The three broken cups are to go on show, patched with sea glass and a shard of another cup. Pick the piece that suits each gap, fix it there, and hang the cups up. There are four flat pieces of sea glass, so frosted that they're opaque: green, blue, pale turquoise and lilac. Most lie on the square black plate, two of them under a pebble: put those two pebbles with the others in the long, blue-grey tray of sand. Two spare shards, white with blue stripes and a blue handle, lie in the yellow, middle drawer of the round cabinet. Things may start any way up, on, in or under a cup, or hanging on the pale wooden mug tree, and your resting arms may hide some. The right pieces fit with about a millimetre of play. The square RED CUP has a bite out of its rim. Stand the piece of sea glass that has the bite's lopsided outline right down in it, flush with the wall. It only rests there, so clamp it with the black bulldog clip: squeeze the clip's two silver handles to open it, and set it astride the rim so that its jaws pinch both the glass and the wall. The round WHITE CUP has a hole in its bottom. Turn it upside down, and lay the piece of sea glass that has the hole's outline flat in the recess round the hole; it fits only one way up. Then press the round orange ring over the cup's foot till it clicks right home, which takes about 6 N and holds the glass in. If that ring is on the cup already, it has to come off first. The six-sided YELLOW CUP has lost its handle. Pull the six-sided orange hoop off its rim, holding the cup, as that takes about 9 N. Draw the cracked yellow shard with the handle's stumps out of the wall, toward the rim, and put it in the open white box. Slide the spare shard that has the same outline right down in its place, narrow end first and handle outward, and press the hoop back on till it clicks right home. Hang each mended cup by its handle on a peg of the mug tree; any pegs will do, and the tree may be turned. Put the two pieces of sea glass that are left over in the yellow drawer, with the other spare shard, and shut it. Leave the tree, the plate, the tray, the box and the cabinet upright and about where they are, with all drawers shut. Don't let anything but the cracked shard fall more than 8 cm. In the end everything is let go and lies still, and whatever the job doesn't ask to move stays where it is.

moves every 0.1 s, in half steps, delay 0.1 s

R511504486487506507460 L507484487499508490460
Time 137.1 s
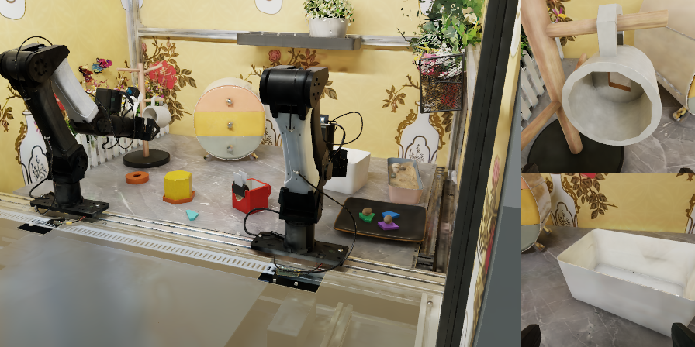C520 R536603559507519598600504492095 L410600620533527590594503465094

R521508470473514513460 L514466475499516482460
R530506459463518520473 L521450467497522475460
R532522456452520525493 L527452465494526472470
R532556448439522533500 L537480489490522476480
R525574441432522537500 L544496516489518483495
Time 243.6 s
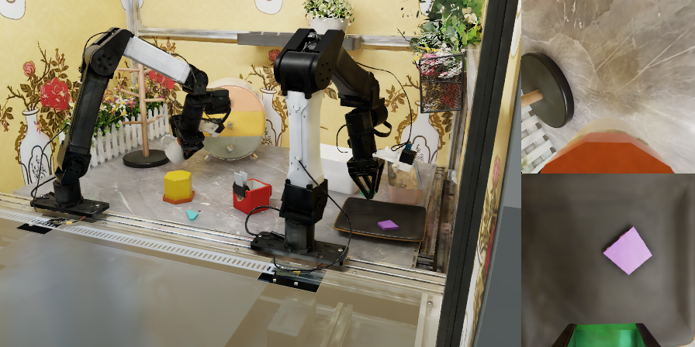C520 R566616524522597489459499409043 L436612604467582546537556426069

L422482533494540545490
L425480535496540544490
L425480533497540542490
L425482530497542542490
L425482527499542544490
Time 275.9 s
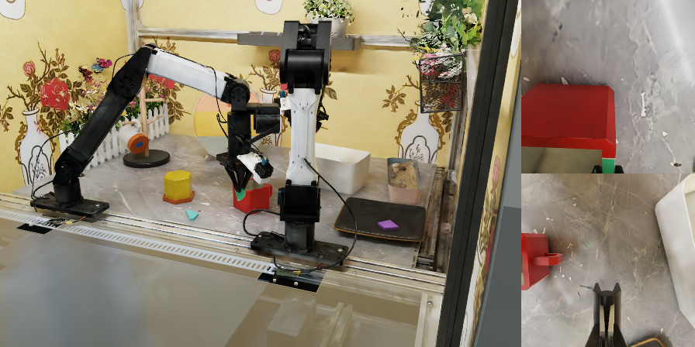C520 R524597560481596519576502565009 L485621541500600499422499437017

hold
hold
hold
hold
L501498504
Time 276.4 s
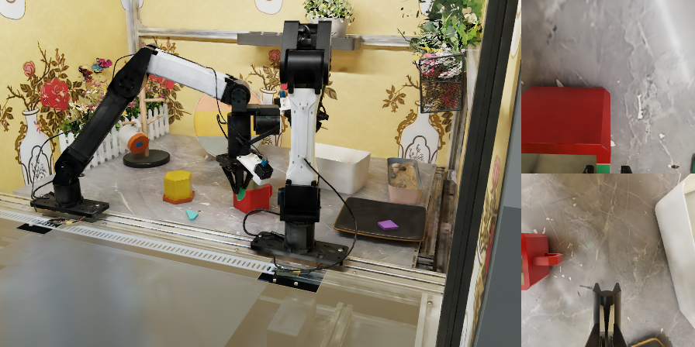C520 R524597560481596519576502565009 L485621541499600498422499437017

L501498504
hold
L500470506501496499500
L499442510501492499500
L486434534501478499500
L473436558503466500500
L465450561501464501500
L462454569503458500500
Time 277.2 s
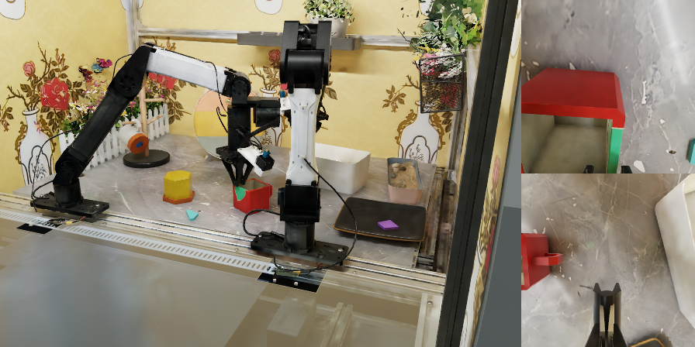C520 R524597560481596519576502565009 L483616547498600498429498429017

L459462569503454497500
L453468575501448499500
L456472581503444497500
L465470578503444494500
L468470572504444493500
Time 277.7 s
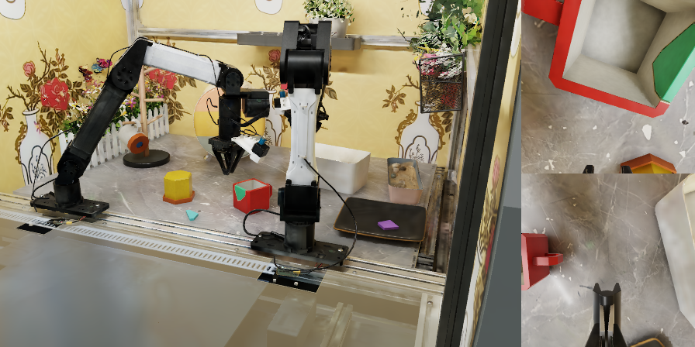C520 R524597560481596519576502565009 L475614561496600498453496412017

L472468568504444493500
L475468565504442493500
L476468561504442493500
L475470557506442494500
R472502486 L477468545506446494500
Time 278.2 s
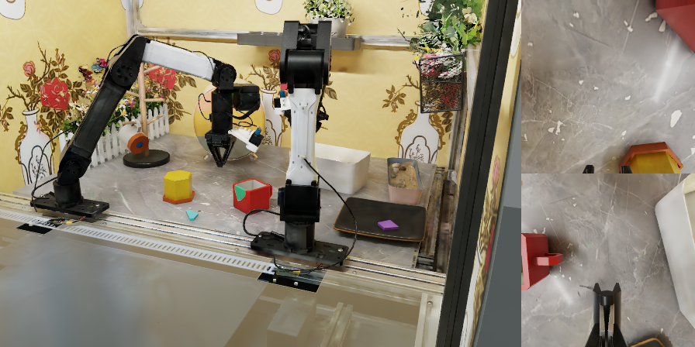C520 R524597560481596519576502565009 L470614574497600497485497401017

R446504472 L480468540504450496500
R431504462 L483470531504456496500
R424496458 L484468530504458496500
R426494460506506500500 L484468527504456496500
R432498463503508500500 L486468525504458496500
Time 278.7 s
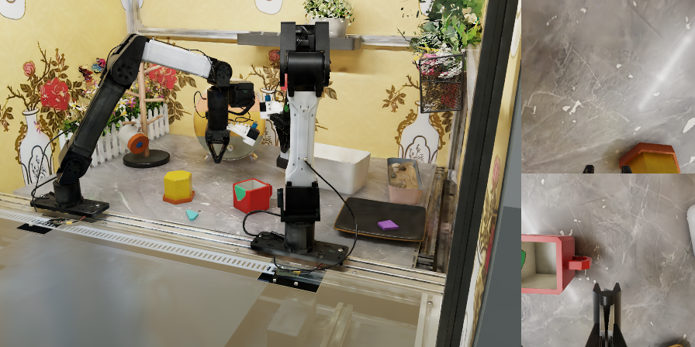C520 R511598554481597516574503567009 L467614580497600497511498401017

R431500462503510500500 L489466523504458496500
R431502465503510500500 L490466518504456496500
R434502465504510501500 L493464516506458494500
R441502469504510501500 L497464511506460494500
R449502475504512501500 L499464510506462494500
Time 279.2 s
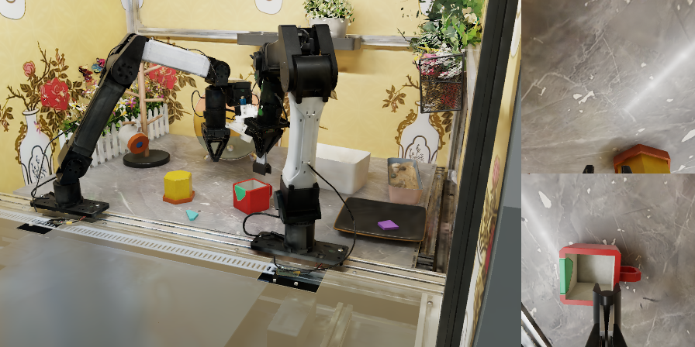C520 R497599546482597515574503567009 L466613582497600497533498405017

R456504479504510501500 L500462508506464494500
R463504483504510501500 L500462508506468494500
R473502487506508503500 L499464507504474493500
R480506492507508501500 L499466507506474494500
R486508494507506501500 L499466507506476494500
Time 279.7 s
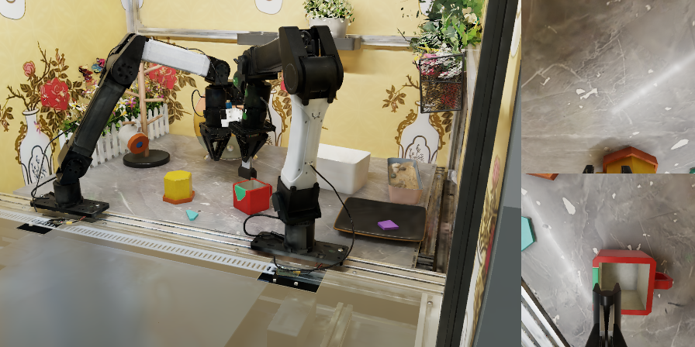C520 R489600542482597515576504565009 L466613582497600498546499411017

R487510496507504501500 L499466507506476494500
R489510497506504503500 L499464507504476493500
R487508499506502503500 L497464506504476493500
R486508497507502501500 L499464507506476494500
R487506499507502501500 L499464507504480493500
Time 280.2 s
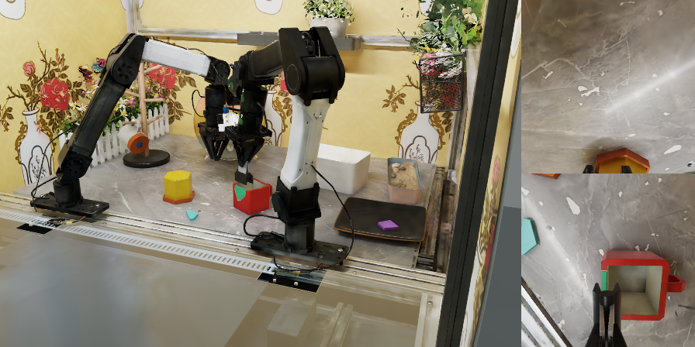C520 R487603541482597515576504565009 L466613583497600498556500417017

R493504499507502501500 L499464507504484493500
R497498503506502503500 L499464507504490493500
R499496501506502503500 L499464507504492493500
R499496501 L497464506504492493500
R499496501 L497464506504494493500
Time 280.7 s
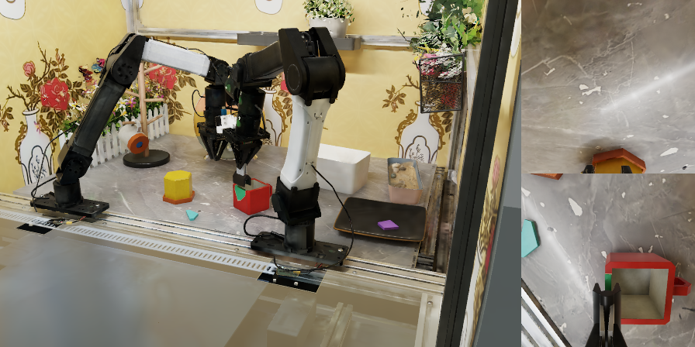C520 R487604540482597516577504564009 L466613583497600498559500419017

R499496501 L500466506504494493500
L500478503
L501492501
hold
L499506499
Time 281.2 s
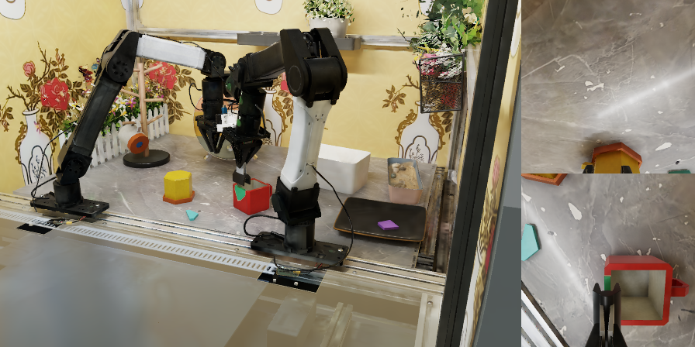C520 R486603541481597518577503564009 L466608583501600500561499421017

L500506500
L500506500
L500506500
L500504500
L500506500
L500504500
L500504500
L500504500
L500504500
L500504500
L500504500
L500504500
L500504500
L500504500
L500504500
R499508501
R499516504501502499500 L500504500
R499514504
R499508504
R499510507
R497518506
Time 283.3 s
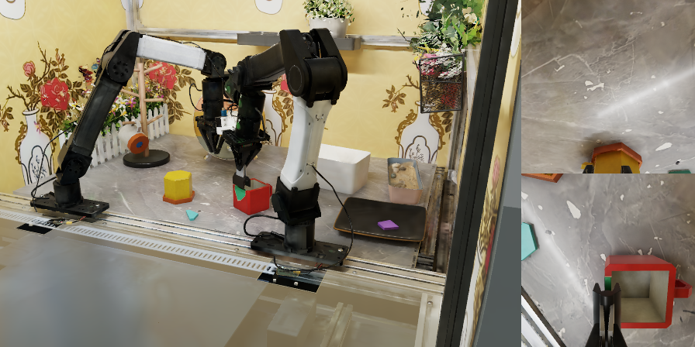C520 R486605540482597519577502564009 L466608583500600500561499421017

R499518504
R499518504
R497518506
R497520506
R497520506
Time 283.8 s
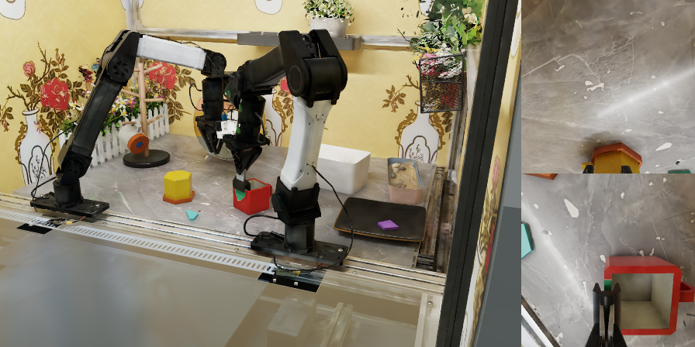C520 R487608540482597519577502563009 L466608583500600500561499421017

R497520506
R497518506
R497514506
R497510506
R499510504
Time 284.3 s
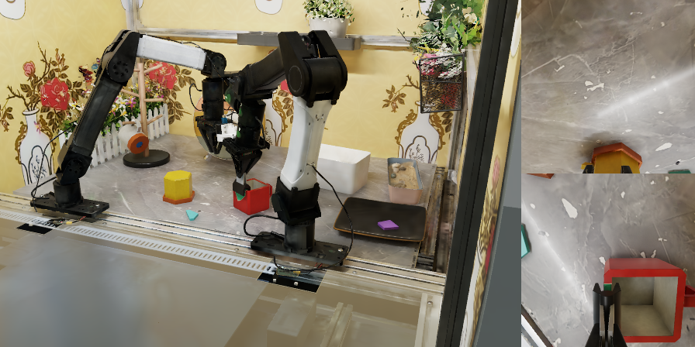C520 R486610541481596520577502563009 L466608583501600500561499421017

R500510503
R501508501
R500506500
hold
hold
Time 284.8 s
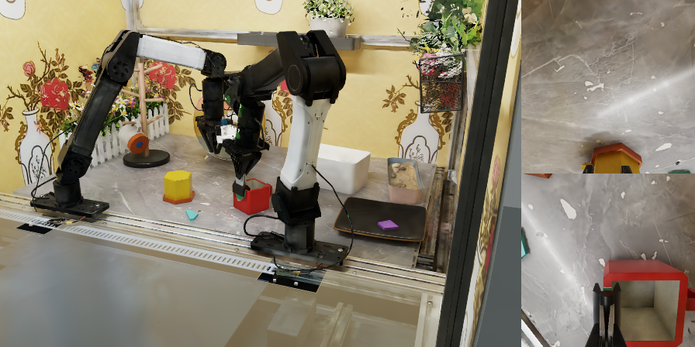C520 R486611541482596519577502563008 L466608583501600500561499421017

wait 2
R500504500
R501506501
R501506501
hold
R499504501500500500512
R500504500500500500512
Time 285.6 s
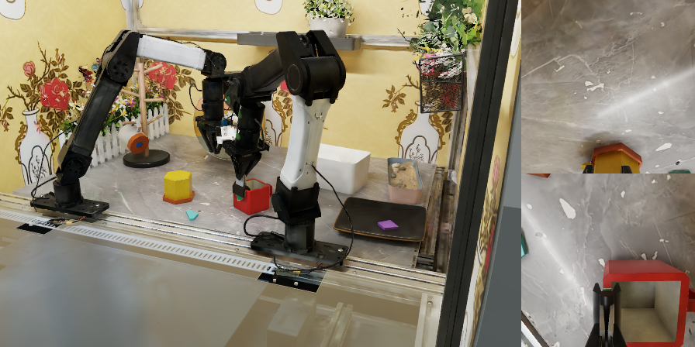C520 R486611541482597519578502563013 L466608583501600500561499421017

R501502501500500500508
hold
hold
hold
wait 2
R499500499500498500518
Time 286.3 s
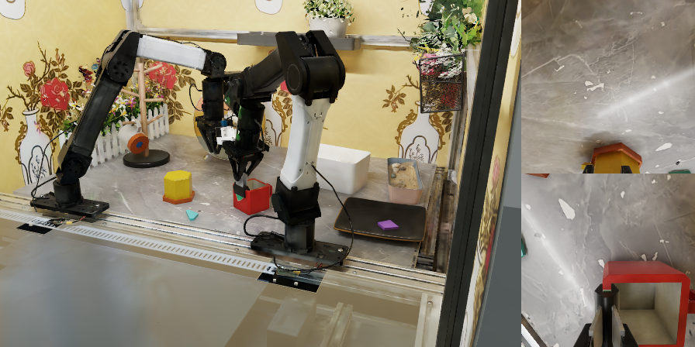C520 R486612541482597519578502563021 L466608583500600500561499421017

R499500499500498500518
R500500500500500500510
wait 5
R503474497
R507448493
R518420499504502504500
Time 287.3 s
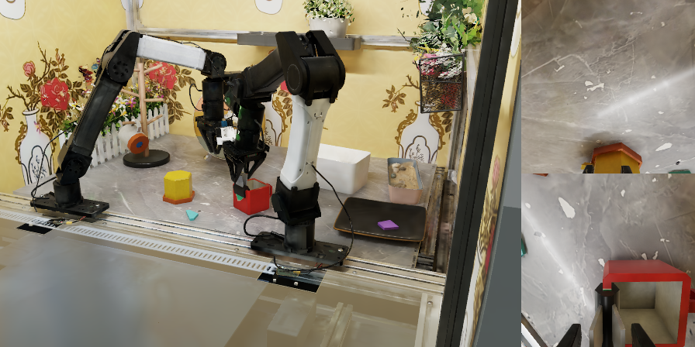C520 R487611540483597518578502563038 L466608583500600500561499421017

R527400507508504508500
R535400507510506510500
R537414514507504510506
R540428525507504510506
R541436535507504510500
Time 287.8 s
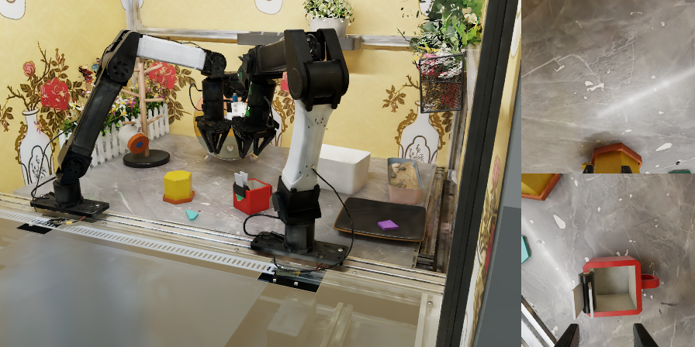C520 R495594546480594527582501557043 L466608583500600500561499421017

R541442544510502510500 L514482480500500494540
R538450549510500510500 L531466460499498487540
R538454552511498508500 L542450446500498480540
R523466537507496507500 L540448452500498480537
R524466538510496507500 L542432449500496475527
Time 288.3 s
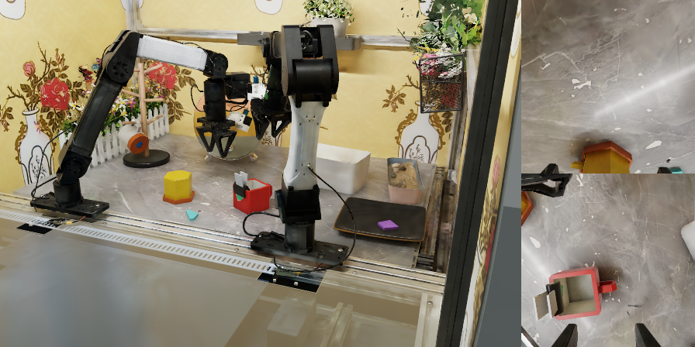C520 R504587556478592534585501552044 L469608577502600498560497420084

R531464545510498507500 L541420448499492470509
R544460558513500507500 L547410436499492467500
R528466545511498506500 L540420449499494470500
R525470545513496504500 L541430442497494475500
R533468552514498506500 L541438436494494477500
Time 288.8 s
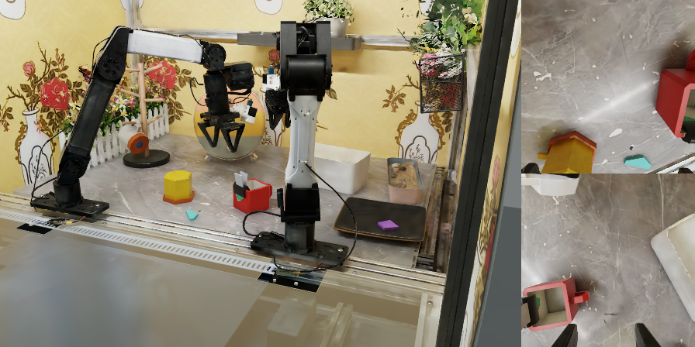C520 R511584563478590538586500551044 L475600567512599496561489422092

R545462568517500506500 L547436425493494476500
R533468555516500504500 L540442441494496477500
R528474557516498504500 L542462446497494486500
R531478562518498504500 L549482450499494493500
R544476578520500503500 L558502445500496500500
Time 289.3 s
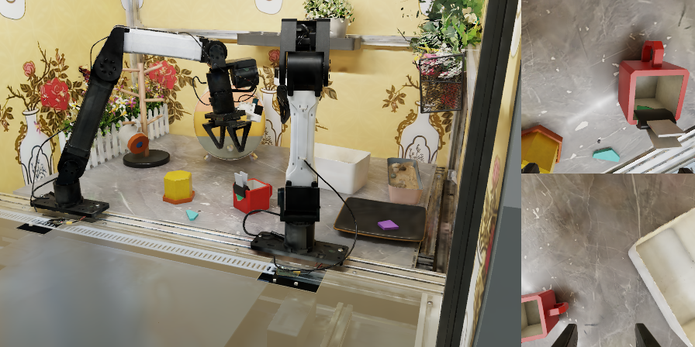C520 R520582573478588543588499548044 L481596556518598493561483423092

R540500574518500501500 L551540446503498511500
R526516565517498503500 L537558458506498520500
R516526552514496503500 L524554476509496520500
R511530542511496503500 L521538487510496516500
R507520533510496504500 L511514494508496508500
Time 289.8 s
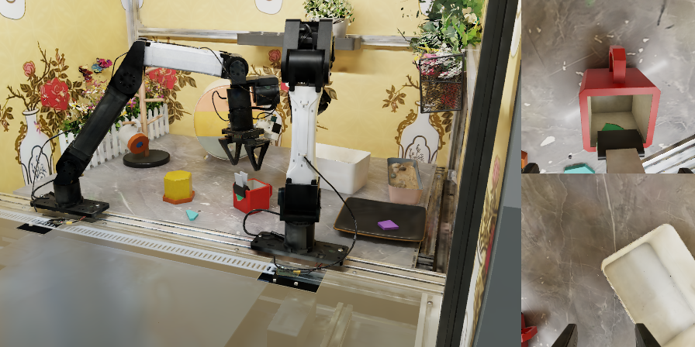C520 R527587583479585548589496546044 L490608547507600494561490421092

R503504523508496503500 L508508494508496506500
R499494516508496503500 L506508494508498506500
R497492511506498503500 L508510494508498506500
R497494508506498503500 L507514493507500507500
R497494506504498504500 L504510496506500506500
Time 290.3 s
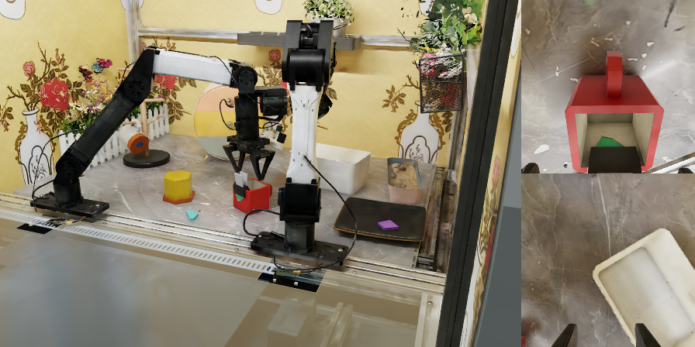C520 R527588586479584550589495546044 L492613546503600496562495421092

R497496506 L504506496506500506500
L504504496507498504500
L506504494507500504500
L503502494507500504500
L501498499
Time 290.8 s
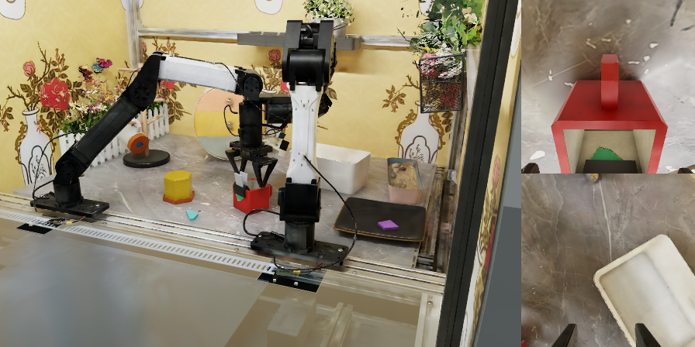C520 R527587586477583551588496547044 L493616545500600498561498421092

L500492500
L500490500
L500490500
L500490500
L501492499
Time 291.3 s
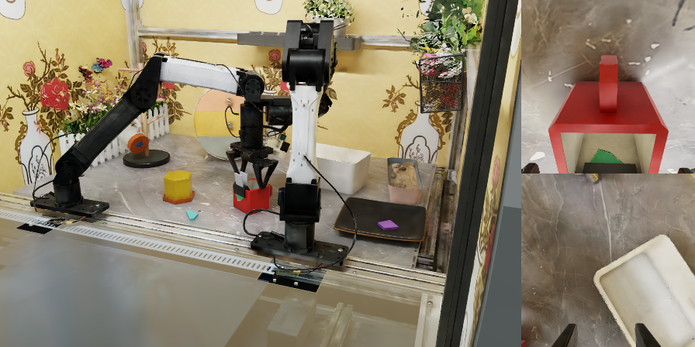C520 R527587586477583551588496547044 L493616545499600499561500421092

L499496499
hold
hold
hold
hold
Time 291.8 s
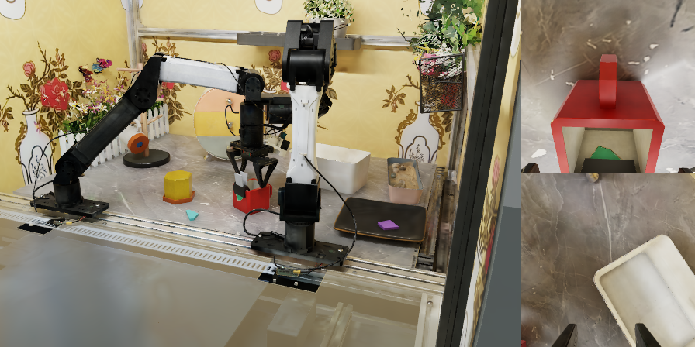C520 R527587586477583551588496547044 L493615545499600500561501421092

L500522500499498499500
L500544500
L501552501
L508540503499498493500
L517518503500498489500
L514506503499498490500
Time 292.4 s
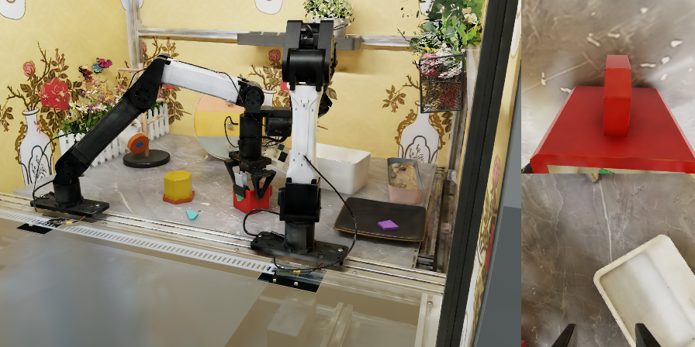C520 R527587586477583551588496547044 L491624545496600500562502422092

L513494501499500490500
L510492501500500492500
L507492501499500493500
L507490501499500493500
L506488500500500494468
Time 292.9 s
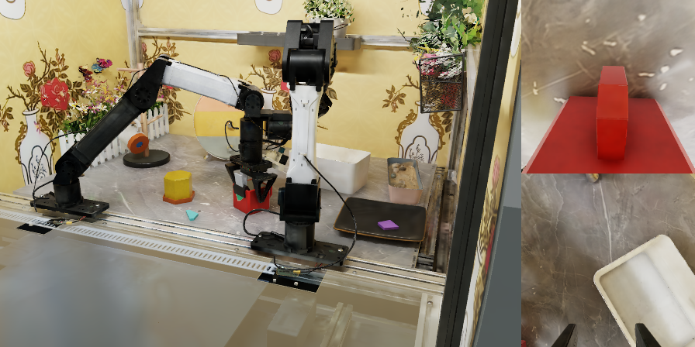C520 R527587586477583551588496547044 L492626545498600500562501422092

L506486500499500496468
L503484500499500496483
L503484500499500496490
L503484497499500496490
L504486499499500496490
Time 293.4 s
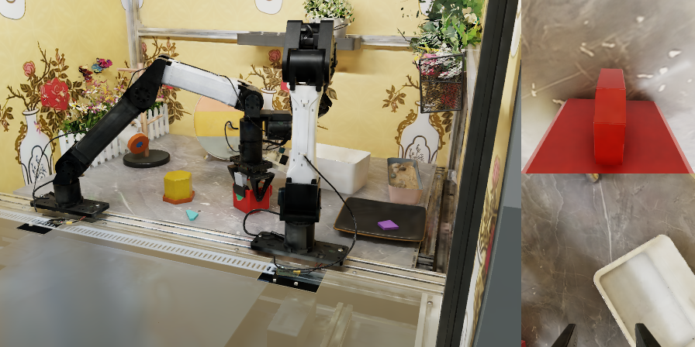C520 R527587586477583551588496547044 L492625545499600500562500422071

L503492500
hold
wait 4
L496474504503500500490
L494446508504498499490
L477432528511494492490
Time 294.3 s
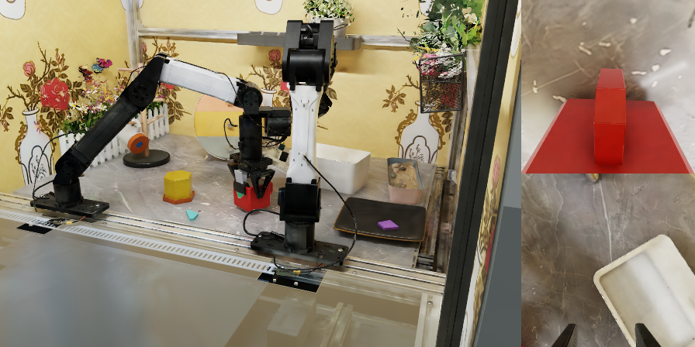C520 R527587586477583551588496547044 L492623544500600499562500422071

L465422550520490483490
L455432562524486482490
L456452578530482479490
L463476585533480479490
L469492576531482480490
